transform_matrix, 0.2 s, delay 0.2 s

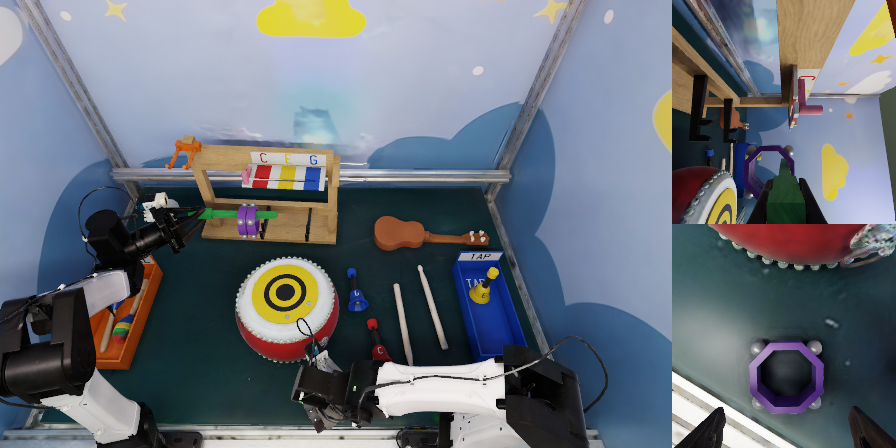R 96 -63 55, 28 19 -94, 55 -83 0, 87. L 428 236 251, 60 -80 0, 0 0 100, 18. Camera -130 -60 893, 64 -1 -77, 0 -100 1
right matrix: 0.783 0.552 0.285 0.096 0.520 -0.834 0.185 -0.063 0.340 0.003 -0.941 0.055; gripper: 0.087
left matrix: 0.797 -0.005 0.604 0.428 0.604 -0.001 -0.797 0.236 0.005 1.000 0.002 0.251; gripper: 0.018

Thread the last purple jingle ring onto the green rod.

right matrix: 0.779 0.555 0.290 0.108 0.514 -0.831 0.210 -0.051 0.358 -0.014 -0.934 0.032; gripper: 0.086
left matrix: 0.797 -0.004 0.604 0.427 0.604 -0.001 -0.797 0.236 0.004 1.000 0.002 0.251; gripper: 0.000
